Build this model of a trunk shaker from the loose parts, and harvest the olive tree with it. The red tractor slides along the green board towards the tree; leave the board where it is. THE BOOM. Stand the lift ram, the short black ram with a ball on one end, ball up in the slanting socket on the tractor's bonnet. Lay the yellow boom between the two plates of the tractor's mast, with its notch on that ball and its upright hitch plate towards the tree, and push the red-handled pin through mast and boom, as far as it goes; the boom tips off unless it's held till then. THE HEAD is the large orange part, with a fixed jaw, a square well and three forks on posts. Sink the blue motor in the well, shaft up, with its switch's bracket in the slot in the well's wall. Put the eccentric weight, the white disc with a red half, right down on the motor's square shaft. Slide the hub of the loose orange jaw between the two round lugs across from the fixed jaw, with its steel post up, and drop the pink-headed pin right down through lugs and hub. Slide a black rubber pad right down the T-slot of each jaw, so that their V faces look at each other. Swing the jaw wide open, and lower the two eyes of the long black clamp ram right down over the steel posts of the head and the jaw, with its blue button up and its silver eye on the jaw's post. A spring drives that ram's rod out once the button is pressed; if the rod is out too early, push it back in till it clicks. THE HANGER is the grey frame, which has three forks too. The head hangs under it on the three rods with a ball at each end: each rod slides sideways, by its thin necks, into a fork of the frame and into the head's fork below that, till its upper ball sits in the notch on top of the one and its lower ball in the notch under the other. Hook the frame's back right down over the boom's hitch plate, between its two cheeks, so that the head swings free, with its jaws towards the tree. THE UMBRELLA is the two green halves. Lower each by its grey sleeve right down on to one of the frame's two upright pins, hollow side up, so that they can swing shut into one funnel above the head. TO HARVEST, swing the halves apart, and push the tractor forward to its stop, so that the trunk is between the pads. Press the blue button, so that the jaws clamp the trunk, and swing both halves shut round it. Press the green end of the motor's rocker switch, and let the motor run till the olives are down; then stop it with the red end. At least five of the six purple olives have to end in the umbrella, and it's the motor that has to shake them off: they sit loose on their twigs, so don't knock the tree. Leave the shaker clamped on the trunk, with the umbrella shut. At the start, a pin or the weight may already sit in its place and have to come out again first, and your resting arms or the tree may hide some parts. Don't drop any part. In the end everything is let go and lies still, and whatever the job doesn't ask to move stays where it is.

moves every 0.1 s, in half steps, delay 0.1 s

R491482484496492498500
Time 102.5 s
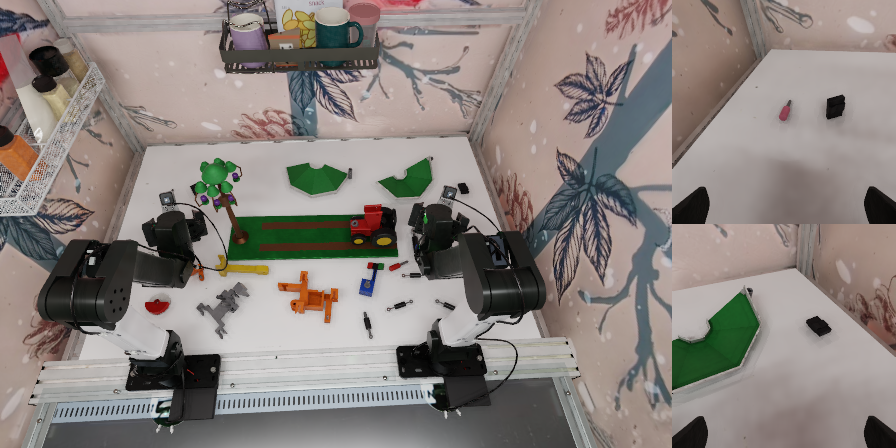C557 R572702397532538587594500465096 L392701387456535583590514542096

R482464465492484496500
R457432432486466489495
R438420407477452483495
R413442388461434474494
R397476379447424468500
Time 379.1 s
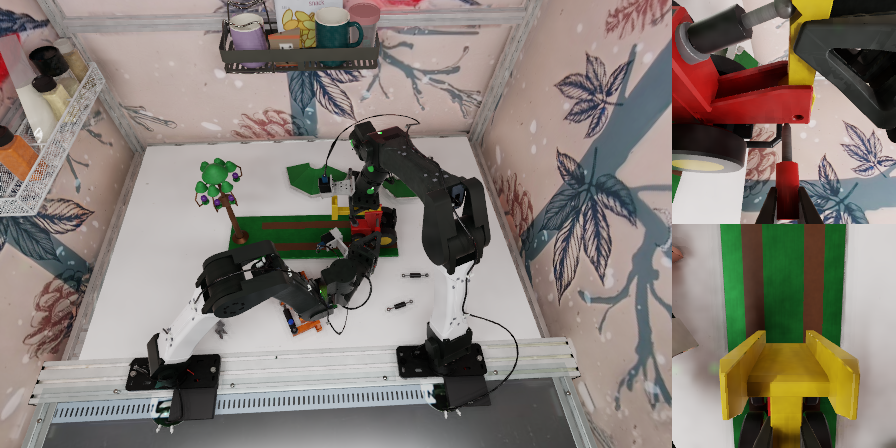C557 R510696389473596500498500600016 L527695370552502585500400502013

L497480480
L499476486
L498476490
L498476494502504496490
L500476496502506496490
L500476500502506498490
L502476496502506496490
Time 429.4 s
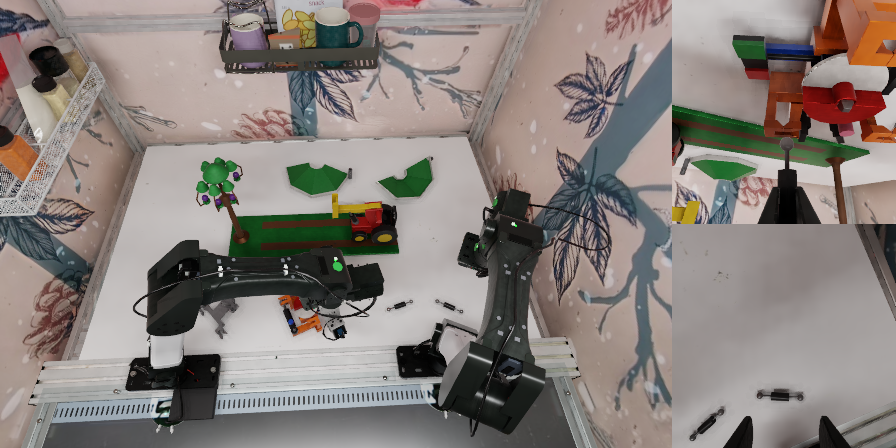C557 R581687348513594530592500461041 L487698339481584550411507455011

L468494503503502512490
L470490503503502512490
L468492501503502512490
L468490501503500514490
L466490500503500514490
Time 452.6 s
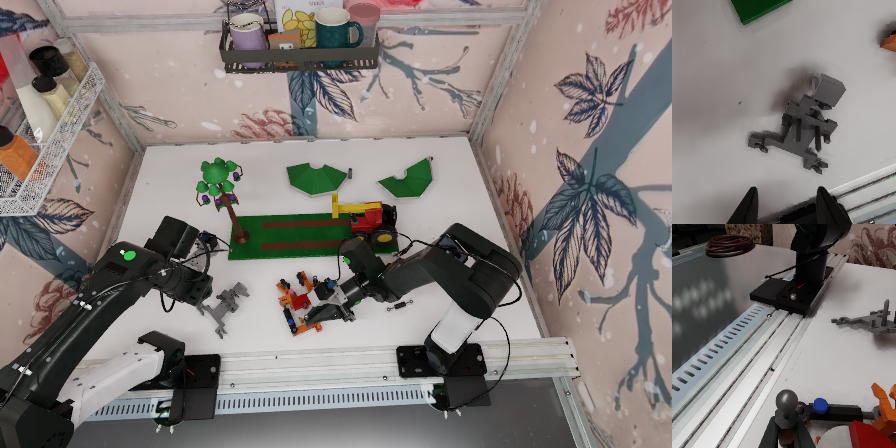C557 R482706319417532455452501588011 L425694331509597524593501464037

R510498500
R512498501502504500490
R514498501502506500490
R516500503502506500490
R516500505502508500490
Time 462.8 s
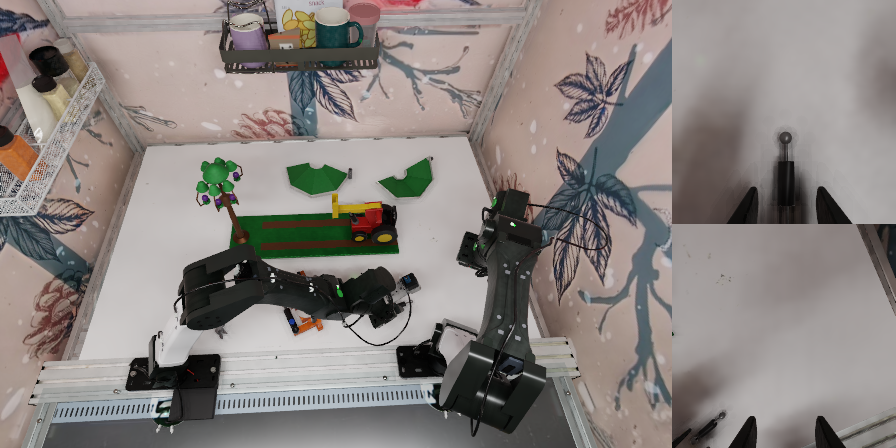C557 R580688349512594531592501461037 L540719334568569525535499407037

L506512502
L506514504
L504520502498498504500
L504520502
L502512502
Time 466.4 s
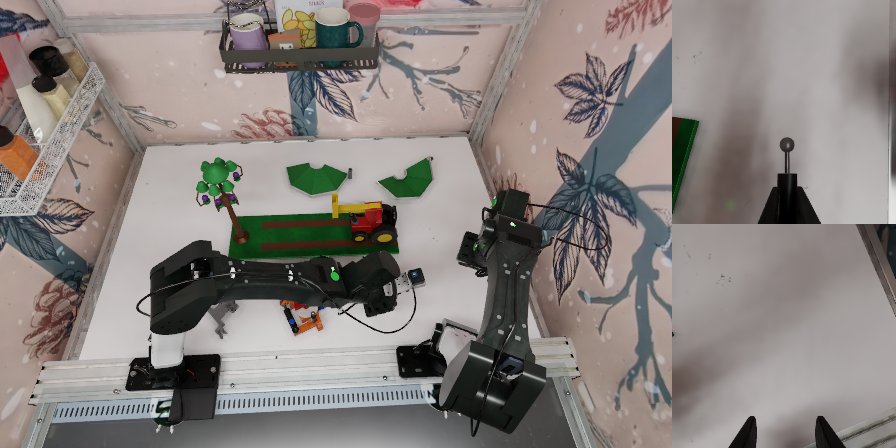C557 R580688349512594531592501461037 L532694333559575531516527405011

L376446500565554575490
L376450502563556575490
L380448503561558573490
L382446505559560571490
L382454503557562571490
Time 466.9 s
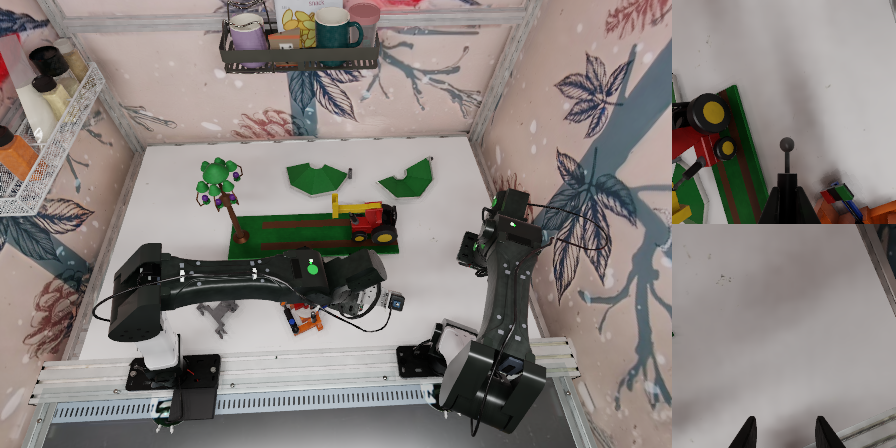C557 R580688349512594531592501461037 L512686332537583542468554422011

L378466502555562575490
L374484502553562578490
L376492502550562580490
L376498504546562580490
L376500504544560580490
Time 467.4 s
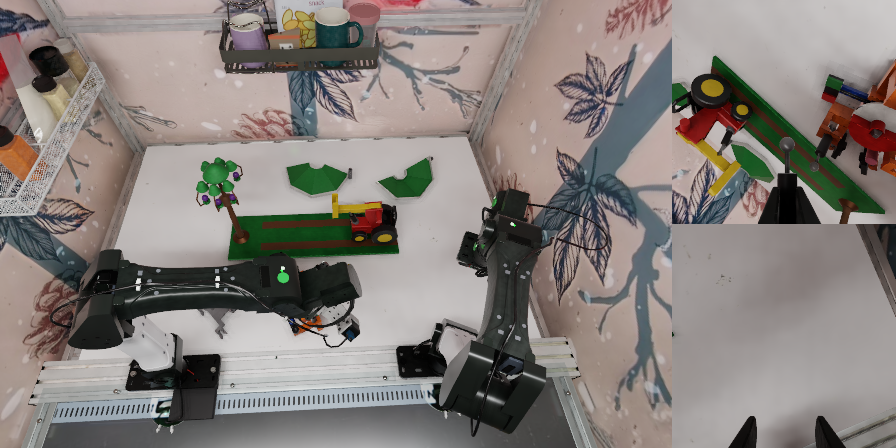C557 R580688349512594531592501461037 L491683331521581555422547459011

L374512504542560582490
L372524504542560582490
L382550505535552572490
L396564505529542559490
L438546509522528537490
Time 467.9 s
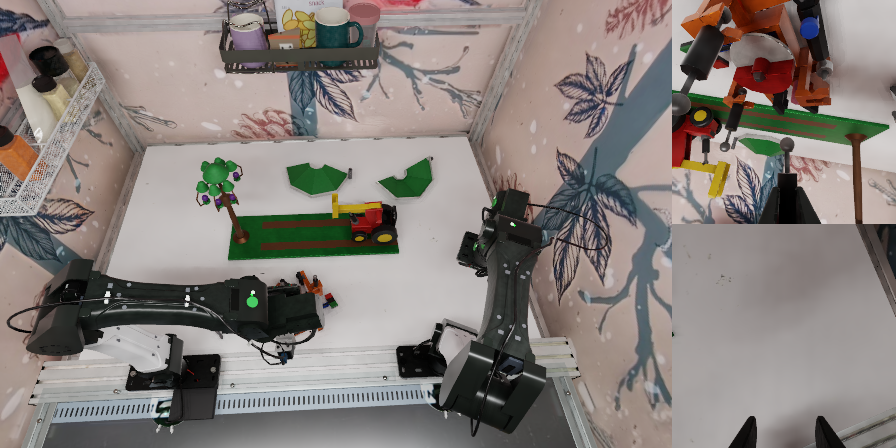C557 R580688349512594531592501461037 L468693329505576565401510496011

L474524509515518519490
L499502512512510505490
L502500510510506502490
L494500508508504504490
L490500506506502506490
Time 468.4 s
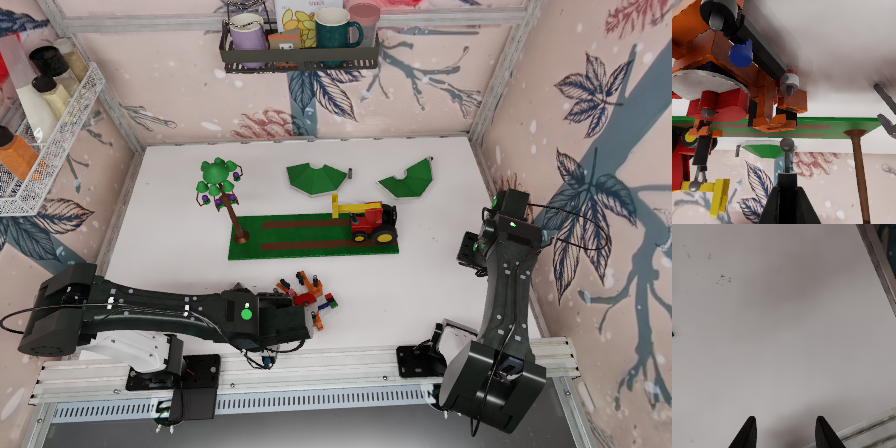C557 R580688349512594531592501461037 L467697330506573568400506503011

L488498505506502506490
L488498505506502508490
L486498505506502508490
L486498505506502508490
L488498503506502506490
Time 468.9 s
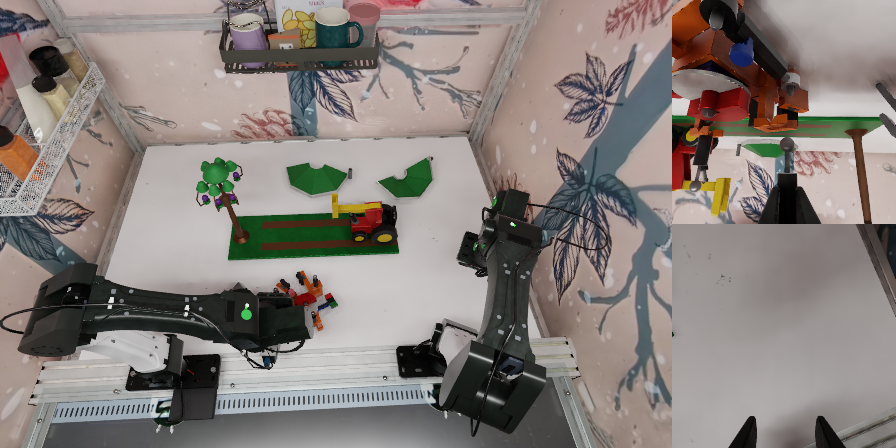C557 R580688349512594531592501461037 L466697330506572569400505503011

L490498502504500504490
L494498502
L496498500
hold
hold
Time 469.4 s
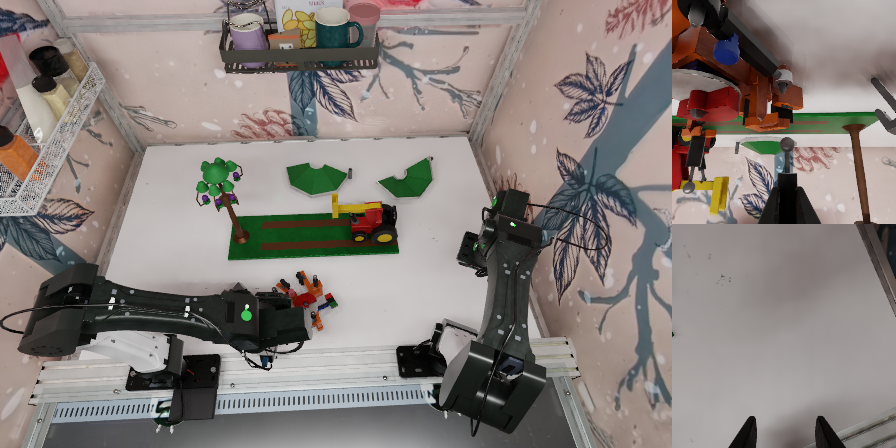C557 R580688349512594531592501461037 L465697331505571570400503504011

hold
hold
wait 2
L498506500502502500490
L496514498504504502490
L498522498
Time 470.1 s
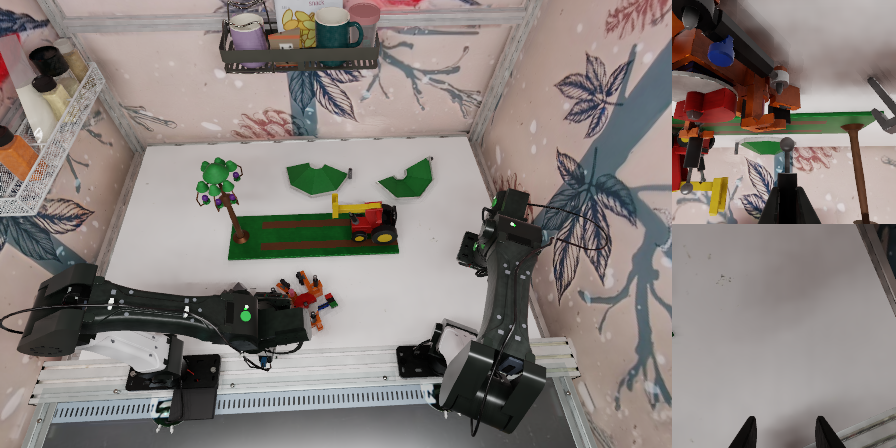C557 R580688349512594531592501461037 L464698330504571570400501504011

L504524500502504496490
L508516502502502494490
L510514502502504494490
L514512505502504494490
L512516505502504494490
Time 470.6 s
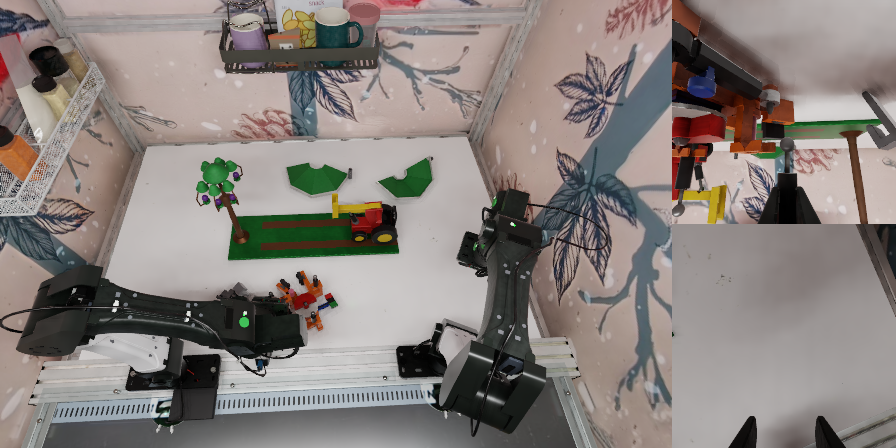C557 R580688349512594531592501461037 L463702330505570571400501506011

L512510503
L514506505
L516504505
L516506507
L514508507500500500490
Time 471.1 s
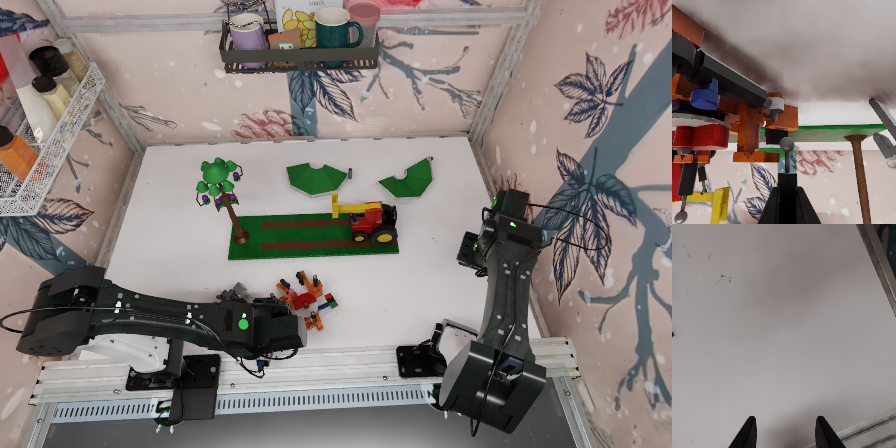C557 R580688349512594531592501461037 L464704330508570571400503507011

L512508507
L510506504
L510502504
L510502504
L510502504
L510500504
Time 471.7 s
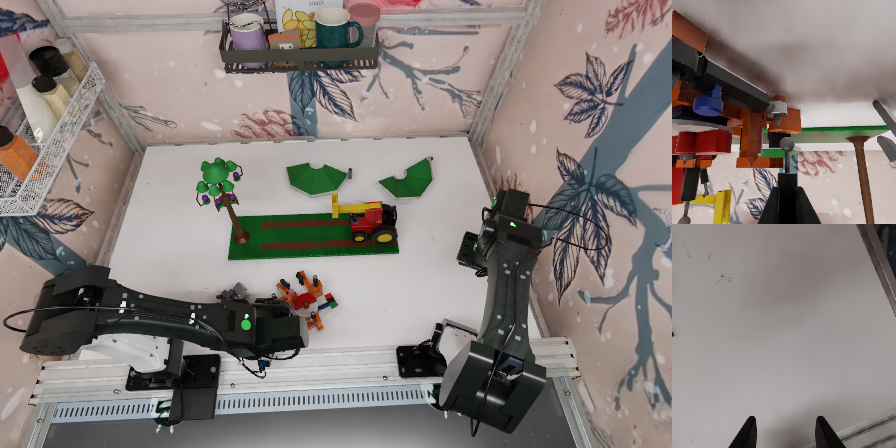C557 R580688349512594531592501461037 L464705330507570571400502508011

L508498504
L506496504
L504496502
hold
hold
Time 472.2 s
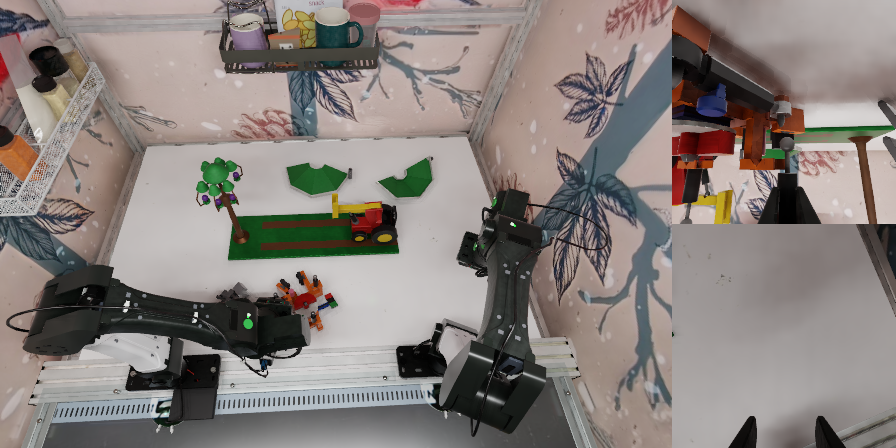C557 R580688349512594531592501461037 L465705331507570571400502508011

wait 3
L502500500
L506500502
L508498502500498500490
L506500502
L506502502
L504502502
L506502504500496500490
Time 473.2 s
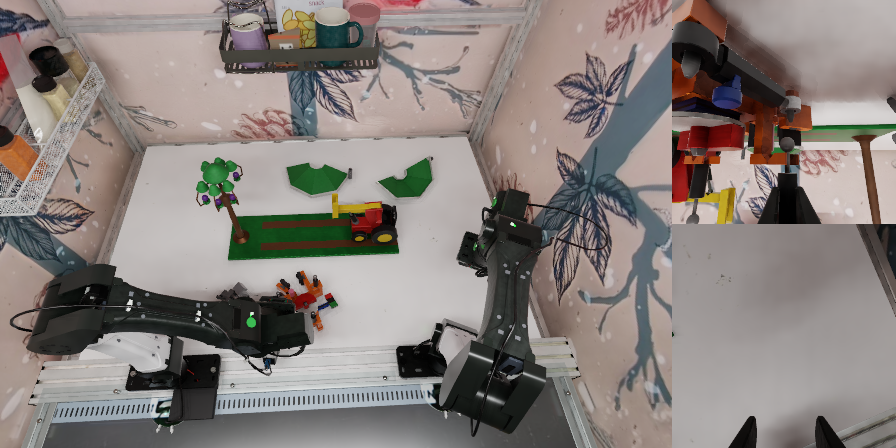C557 R580688349512594531592501461037 L467704331507570571400503507011

L506502504
L508502504
L508502504500496502490
L508502504
L508502504
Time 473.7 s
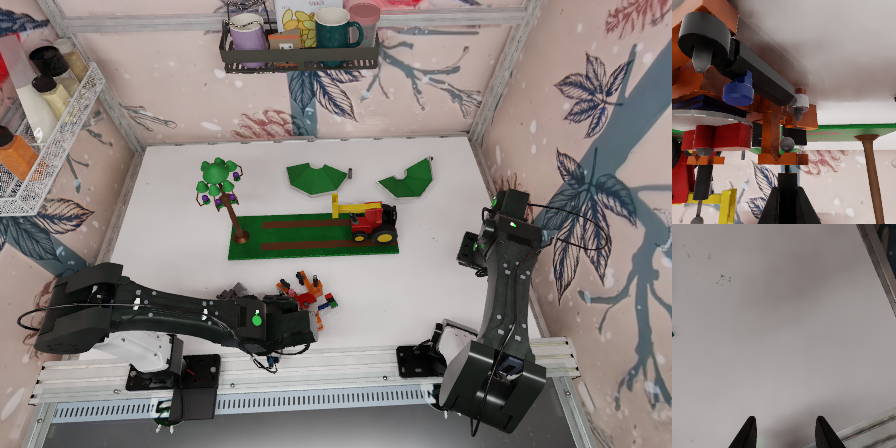C557 R580688349512594531592501461037 L469704332506570571400502506011

L502502502
hold
L498506500
L498508500500498502490
L498508500500498504490
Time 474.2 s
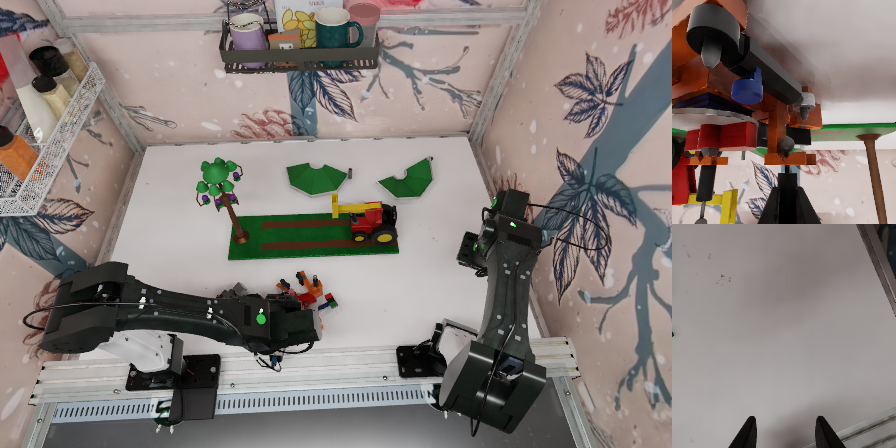C557 R580688349512594531592501461037 L470704333505570571400502506011

L500508500
L500504500
L498504500
hold
hold
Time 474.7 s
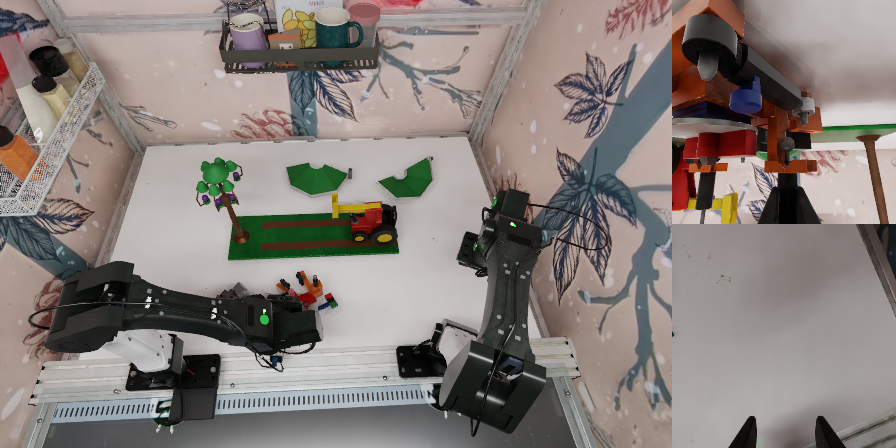C557 R580688349512594531592501461037 L470705333504570571400500506011

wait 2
L498498502
L498496502500498498490
L494496502
L492496500
L492496498
L492496498
L492500500
L494504500500500504490
L494504498
L494504500
L492504498
L494504498
L494504498
L494504498
L494504498
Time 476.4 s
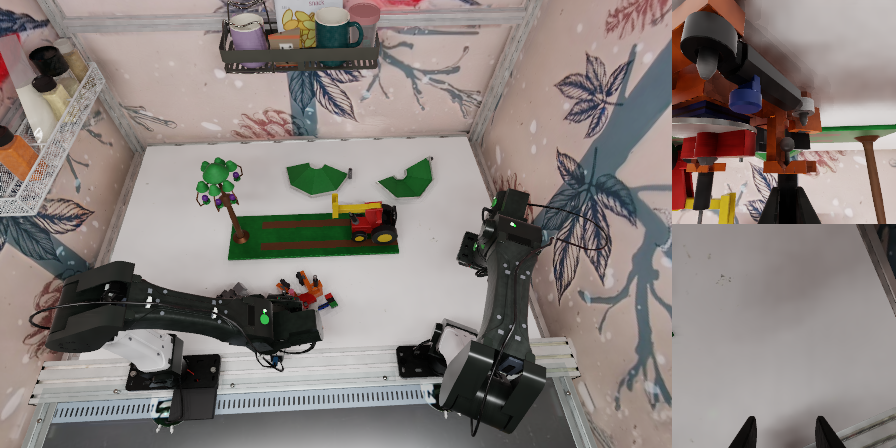C557 R580688349512594531592501461037 L470705333504570571400501505011

L494504498
L494504498
L494504498
L494504498
L494504498
L496504500
L496504498
L496504498
L496504498
L496502500
L496502500
L496502498
L498502498
L498502498
L496502500498500500527
L496502498498500500527
L498502498498500500521
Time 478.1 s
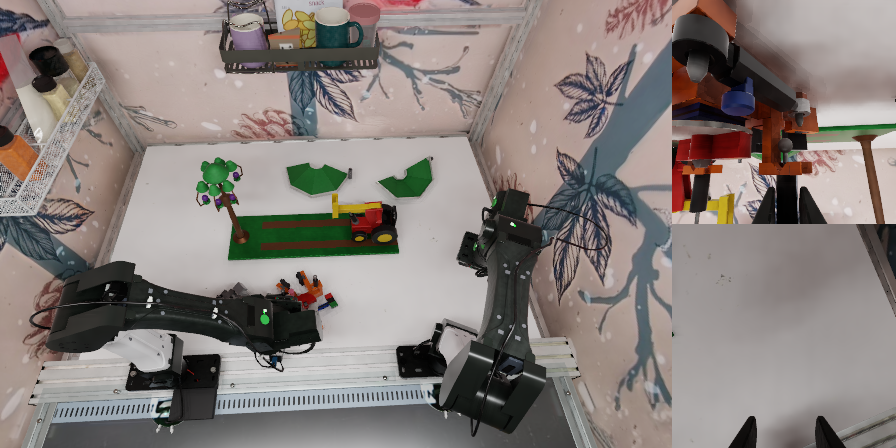C557 R580688349512594531592501461037 L468706332502571571400498505037

L510494502
L514492503502500494500
L514492505502500492500
L514492505502500494500
L512492505502500494500
L510490496502504494500
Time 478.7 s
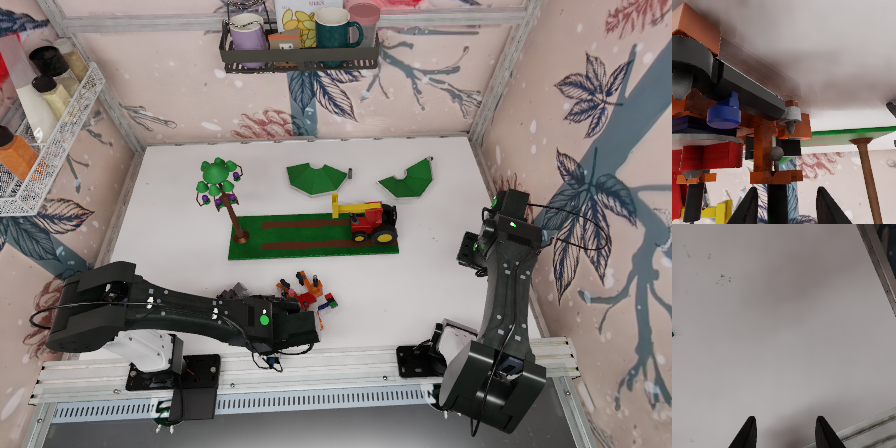C557 R580688349512594531592501461037 L468706332502571570400498505037

L509488488502506494500
L505486480502510494500
L503484474502512494500
L497476474502510496500
L489470475502506500500
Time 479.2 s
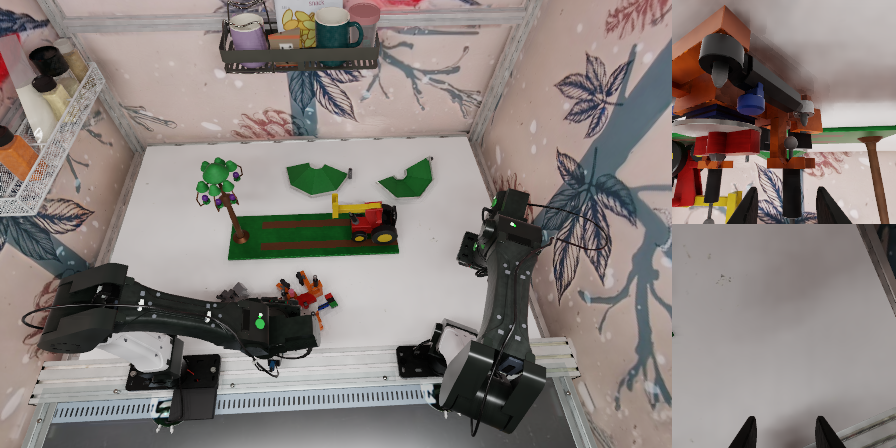C557 R580688349512594531592501461037 L470704329509570570401503510037

L479452475
L477436475
L465418478500488496500
L447414482496478492500
L424442493491452486500
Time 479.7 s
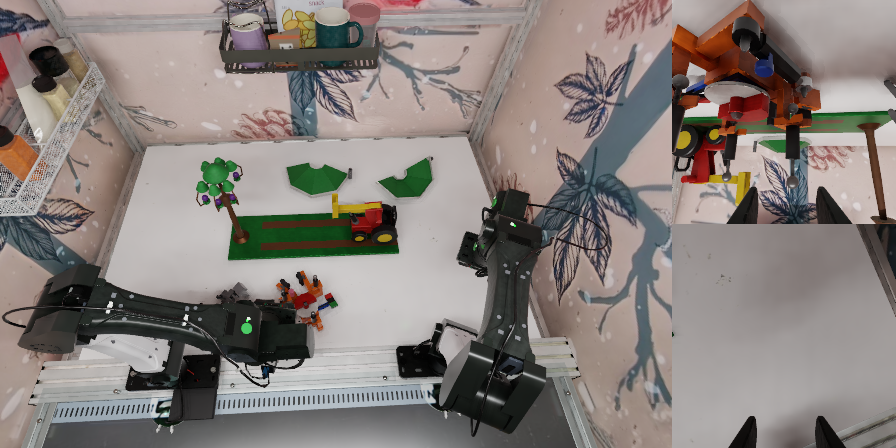C557 R580688349512594531592501461037 L468692324511571570401507509037

L412468502485432479500
L408494506481418473500
L410500506479410467500
R474494497500486500500 L416498504484408459500
R448488496502470500500 L420494500486406457500
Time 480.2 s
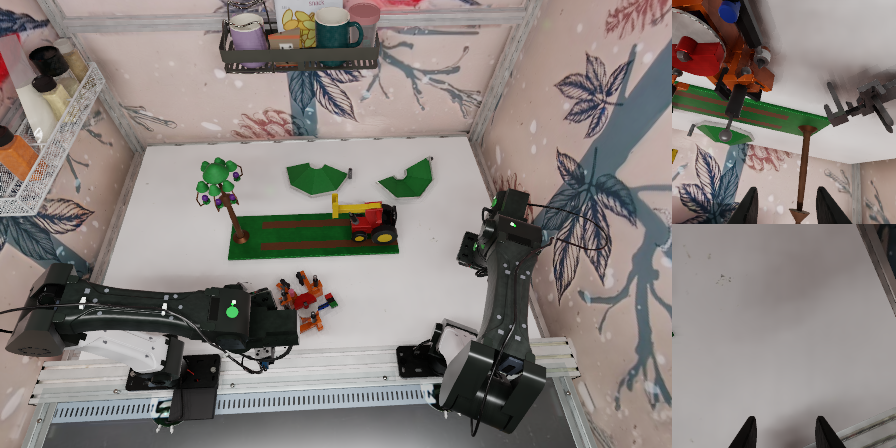C557 R580688349512594532592501461037 L454689326493577564410522463037

R402478490502442502500 L424496501488406455500
R371470482502424502500 L424496501488406457500
R351470479502412504500 L428498499490406456500
R349466479504410506500 L428498497492406458500
R351470479504412506500 L430500497496408458500
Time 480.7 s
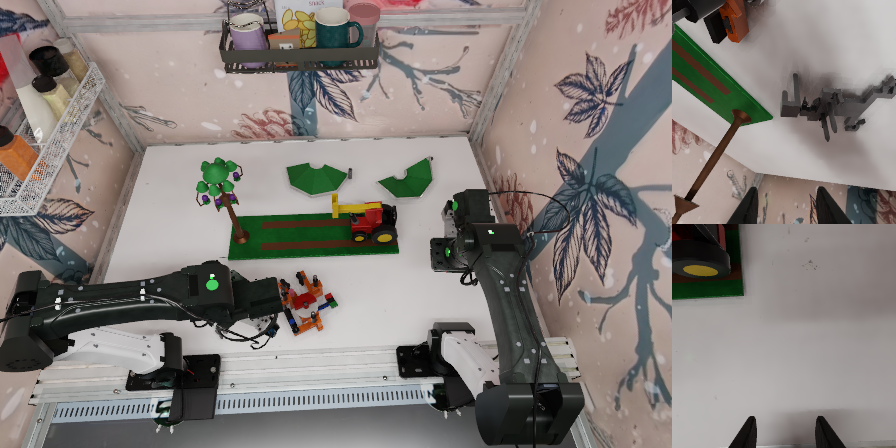C557 R555684348494593536599502513037 L441688328482584551455539420037

R351472481504414506500 L430504497496408460500
R349476483504414508505 L428506495498408462500
R346480489506414508505 L428508495498408464500
R340482493508412510500 L430510493500408464500
R332480494511408513500 L432510495502410464500
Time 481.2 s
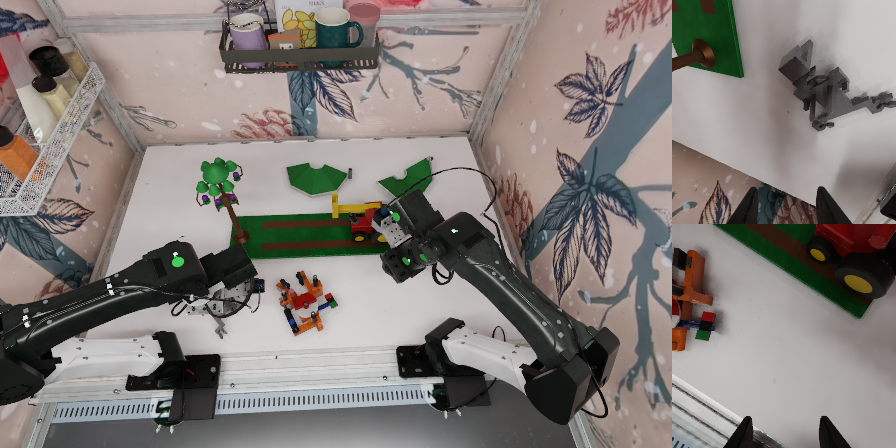C557 R525683343474593524574503567041 L428686331478589540519544412037

R326484494511404515500 L434510495504410462500
R320484492511402517500 L436508497504412462500
R314492490511400519500 L440508499508412462500
R310496485511398519500 L442508501508414464500
R313504482509400518505 L444510503510416464500
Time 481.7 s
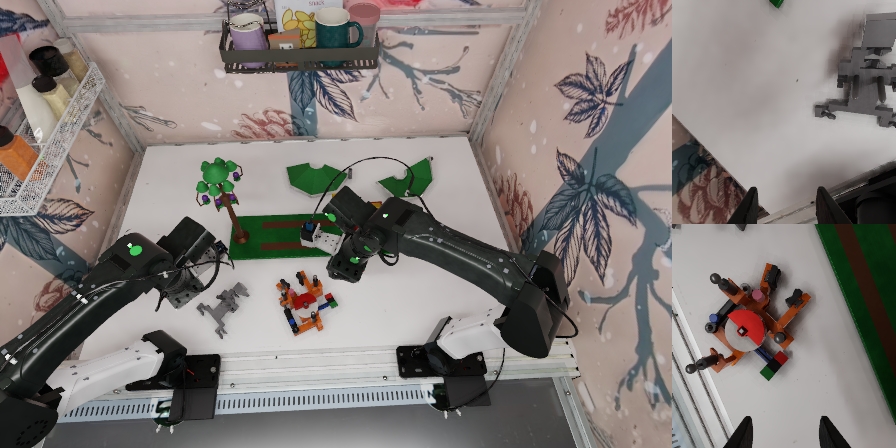C557 R492686341462592506523503597041 L413686331477593530575537444037

R313510478509400518505 L444508509514416463500
R317520476507404518500 L443506513518418463500
R321528470505406516500 L443504517520418463500
R329538468503412514500 L439504521522420465500
R335546465503416512500 L437502525524420465500
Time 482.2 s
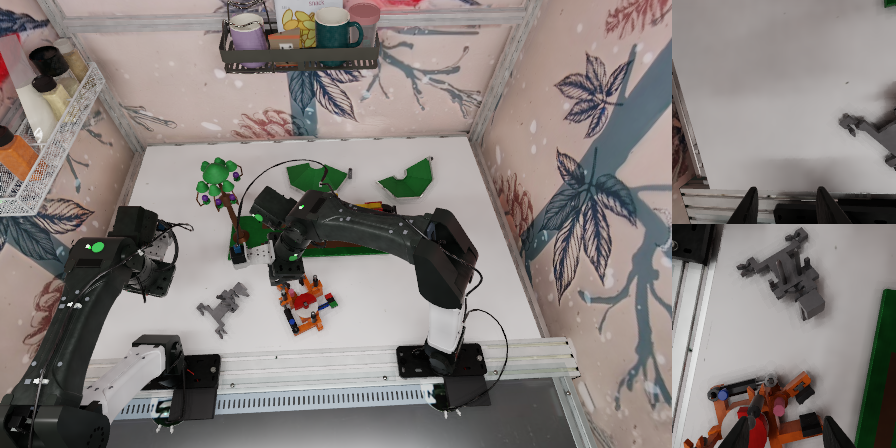C557 R455693340459590486466499594046 L398686332479594525598521503037

R366548462500428508500 L441500529525430471500
R392550459498438504500 L444498534525440475500
R430540461496454500500 L459494532523456481500
R452530464494464500500 L465490530521466485500
R479518467492476498500 L481488527516480491500
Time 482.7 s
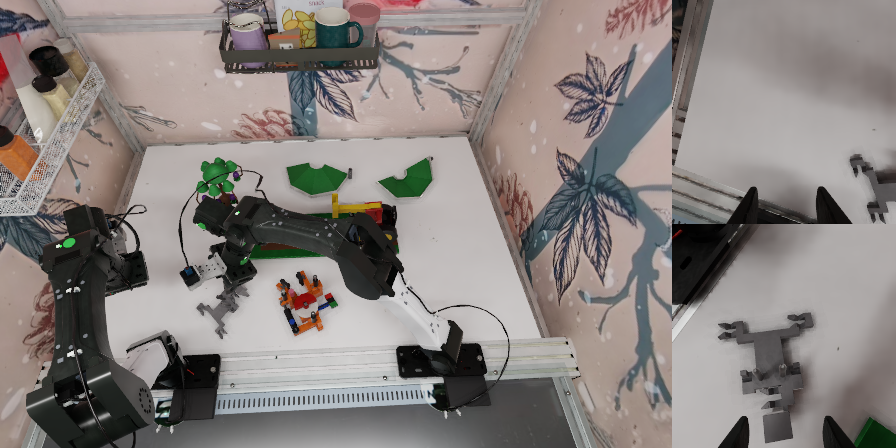C557 R431702337461589476437493578046 L387688334483596524590505544037

R495510472492484496500 L491486524516490497500
R503508472492488496500 L497488520512496499500
R501508474492490496500 L497488516510498500500
R501510476492492496500 L497490514508498500500
R499510476492494498500 L497490514508498500500
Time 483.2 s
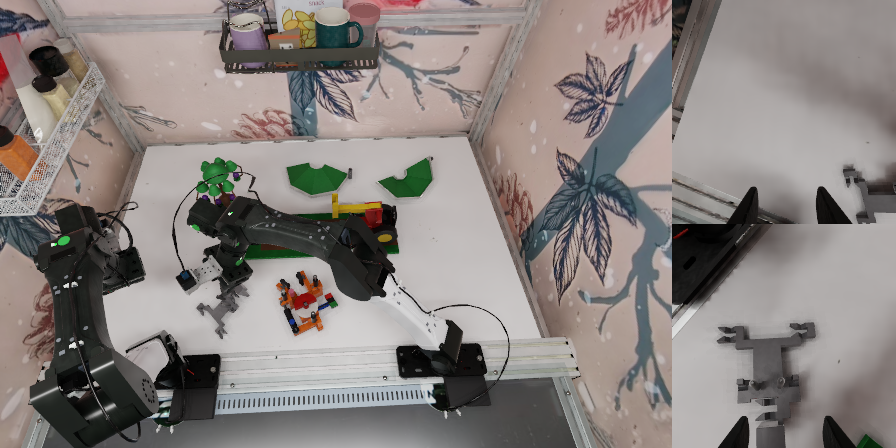C557 R431702337462589474434493574046 L386688336483595526588502547037

R501510478492494498500 L497490512508498500500
R501506484494496498500 L498492508506500500500
R502506492 L498494504
hold
hold
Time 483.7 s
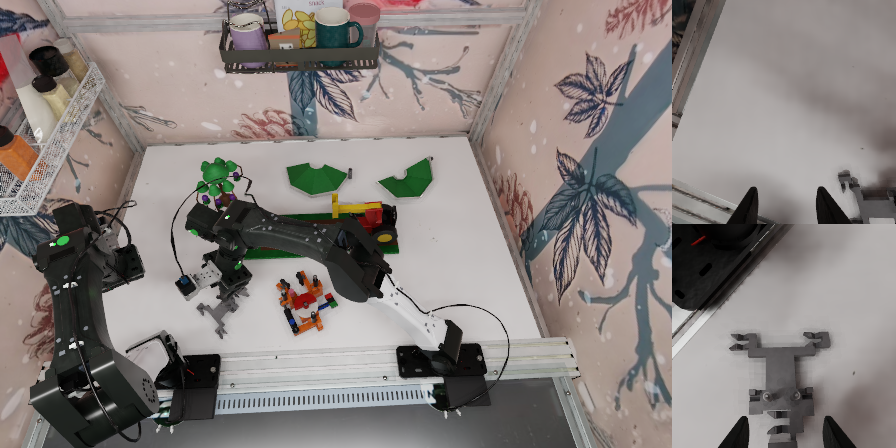C557 R431704333465589470431498573046 L386686337483594529588500548037

R498494502
R498494502
R498494502
R498496502
R498496502
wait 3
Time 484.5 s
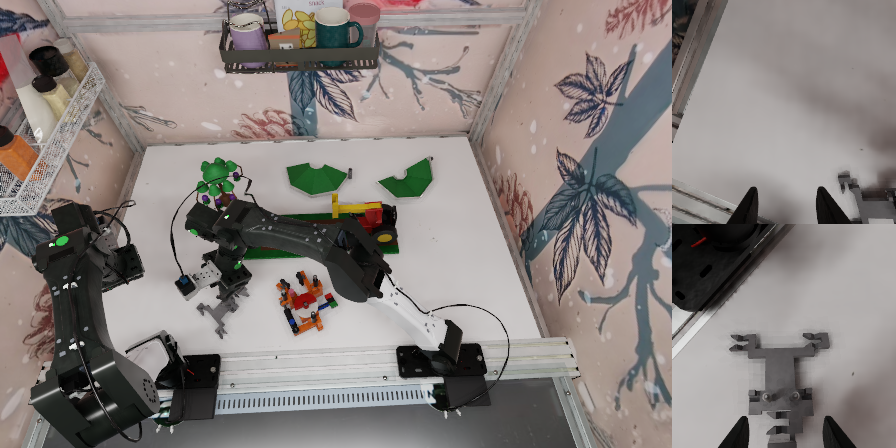C557 R430703333464588470431497573046 L386686337483594530588501548037

hold
R498514496
R494528492498498498500
R494528492
R496538490498498496500
R494542492496498494500
R494542494498498494500
R496536494
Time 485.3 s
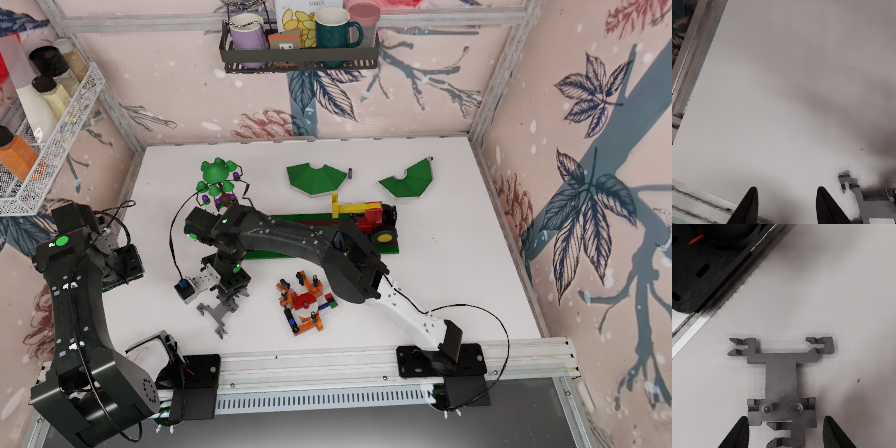C557 R429708332466589469431498572046 L386686337483594530588501548037

R498528494
R496520496498500498500
R496524496
R496530496498500496500
R496532496
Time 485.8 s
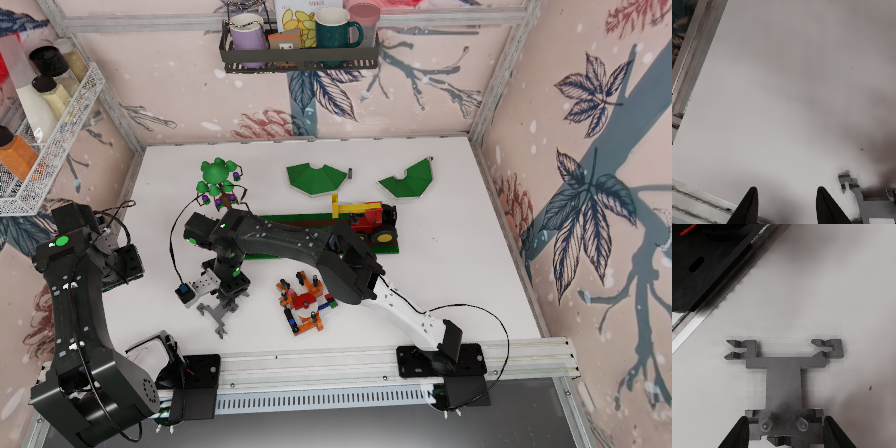C557 R429711332467589468430500572046 L386686337483594530588501548037

R496526496
R496518498
R496512498
R496510498
R496510498
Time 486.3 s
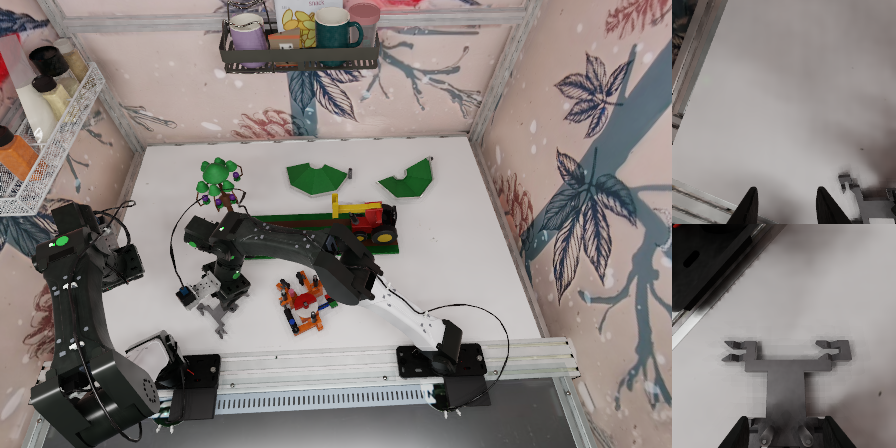C557 R429713331468589468430501572046 L386686337483594530588501548037

R498510498
R500510500
R502506500
R502504500
hold
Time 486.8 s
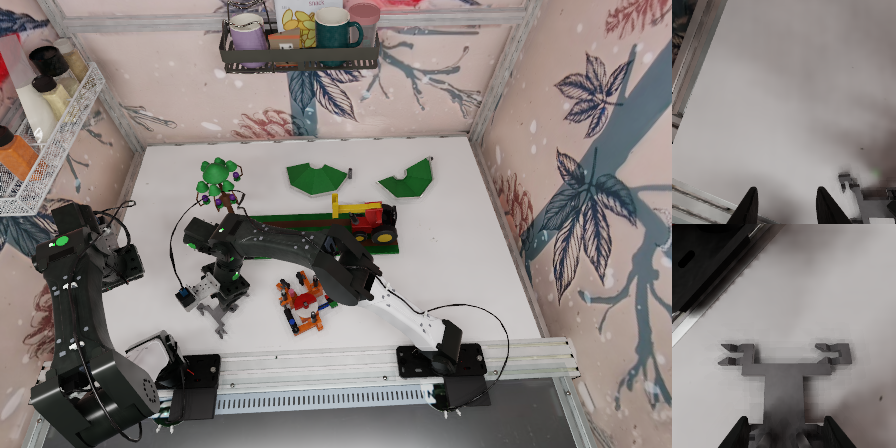C557 R429714331468589468430501571046 L386686337483594530588501548037

hold
R502502500498500498471
R502502500498500498471
R502500500500500498484
R502500500500500500491
